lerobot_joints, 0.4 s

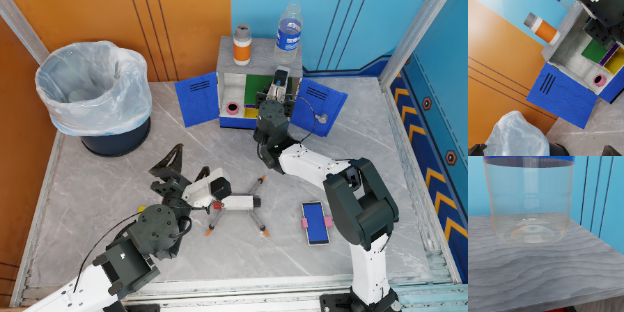R joints 28 123 81 46 49 -3, 563 -144 227, 94 -35 4, -35 -94 0, 26. L joints -54 60 42 12 -39 52, 287 90 306, 96 -26 -7, -20 -53 -82, 84. Camera 2 18 860, 47 -3 -88, -5 -100 0
{"right_j1.pos": 28.4, "right_j2.pos": 123.4, "right_j3.pos": 81.1, "right_j4.pos": 45.6, "right_j5.pos": 49.0, "right_j6.pos": -2.6, "right_grip.pos": 28, "left_j1.pos": -53.9, "left_j2.pos": 59.5, "left_j3.pos": 42.2, "left_j4.pos": 12.4, "left_j5.pos": -38.7, "left_j6.pos": 52.4, "left_grip.pos": 91}

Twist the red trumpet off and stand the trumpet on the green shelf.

{"right_j1.pos": 27.3, "right_j2.pos": 125.8, "right_j3.pos": 83.8, "right_j4.pos": 45.2, "right_j5.pos": 47.9, "right_j6.pos": -2.1, "right_grip.pos": 17, "left_j1.pos": -53.9, "left_j2.pos": 59.5, "left_j3.pos": 42.2, "left_j4.pos": 12.4, "left_j5.pos": -38.7, "left_j6.pos": 52.4, "left_grip.pos": 91}
